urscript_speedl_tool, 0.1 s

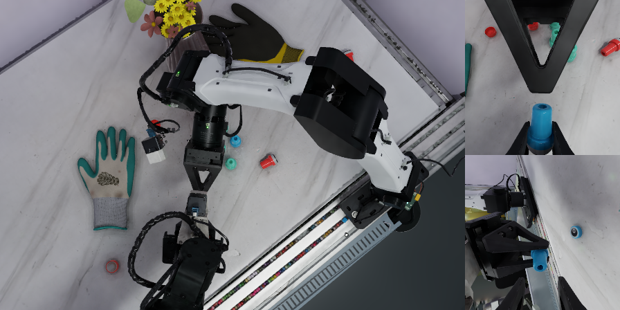R -59 656 55, -13 43 -89, 2 90 43, 36. L -68 680 -4, 2 75 66, 99 7 -11, 25. Camera 773, 0 98 18, 100 0 0

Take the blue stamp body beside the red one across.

speedl(in_tool([-0.003, 0.002, -0.004, 0.00, 0.00, 0.00]), a=5) # right
rq_move(158) # right
speedl(in_tool([0.003, 0.002, 0.001, 0.00, 0.00, 0.00]), a=5) # left
rq_move(221) # left
